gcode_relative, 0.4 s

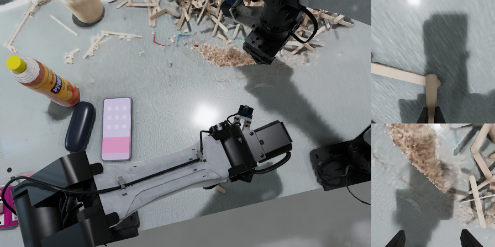R 266 -168 102, 0 -1 -100, 62 -78 0, 59. L 54 -31 26, 2 -4 -100, -55 -84 2, 8. Camera 11 6 707, 22 6 -97, -23 -97 -11

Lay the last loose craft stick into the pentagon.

T1 G91 G1 X0.0 Y0.0 Z0.0 A0.0 B0.0 C0.0 S60.3
T2 G91 G1 X0.2 Y0.4 Z1.1 A0.3 B0.0 C0.1 S2.4
